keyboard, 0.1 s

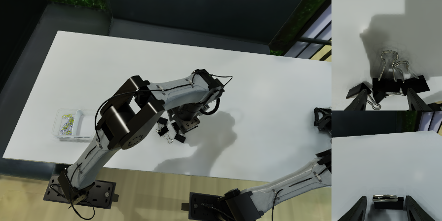R 722 694 358, 3 33 95, 100 7 -6, 57. L 95 682 266, -20 97 -12, 54 1 -84, 59. Camera 712, 7 90 43, 100 -8 0

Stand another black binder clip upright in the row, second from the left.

L> d4 f1 w2 l1 x1
